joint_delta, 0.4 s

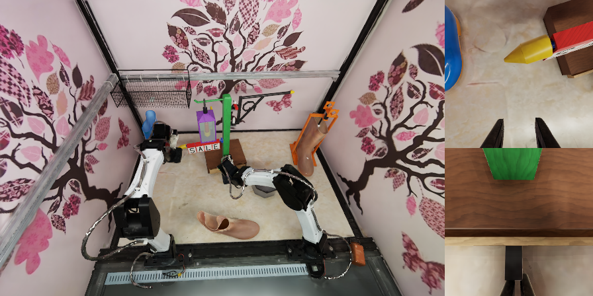R joints 47 124 81 -17 23 31, 388 18 30, 59 7 -80, 16 -99 4, 4. L joints 0 91 85 -56 5 8, 385 288 218, 47 -7 -88, -15 -99 0, 33. Camera -137 84 911, 64 -3 -77, -4 -100 0

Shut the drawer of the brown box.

R490507519513479489499 L500500500500500500501
